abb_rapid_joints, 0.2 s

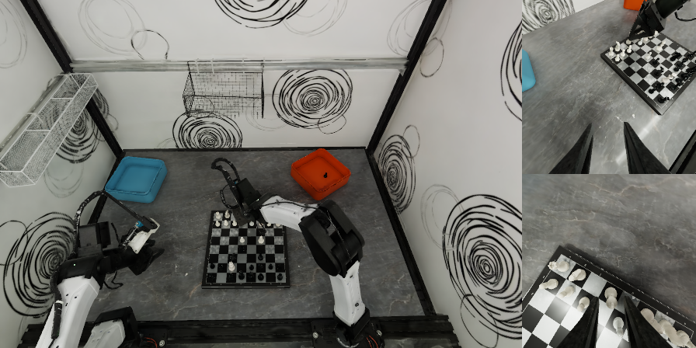R joints 40 115 76 -19 6 9, 384 -7 58, 48 26 -84, 49 -87 1, 32. L joints 12 45 31 -42 35 40, 219 250 135, 55 -47 -69, -65 -76 0, 39. Camera -135 -55 896, 64 -2 -77, -2 -100 0
T_ROB_R: MoveAbsJ [39.9,114.7,75.7,-19.0,6.2,9.0], vmax, fine, tool0;
T_ROB_R: g_MoveTo 31.8;
T_ROB_L: MoveAbsJ [12.1,45.2,30.9,-42.2,35.4,40.4], vmax, fine, tool0;
T_ROB_L: g_MoveTo 39.4;

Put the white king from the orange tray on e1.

T_ROB_R: MoveAbsJ [39.0,104.6,77.3,-28.1,5.1,7.1], vmax, fine, tool0;
T_ROB_R: g_MoveTo 40.0;
T_ROB_L: MoveAbsJ [11.9,44.3,30.8,-41.8,36.1,40.2], vmax, fine, tool0;
T_ROB_L: g_MoveTo 39.7;
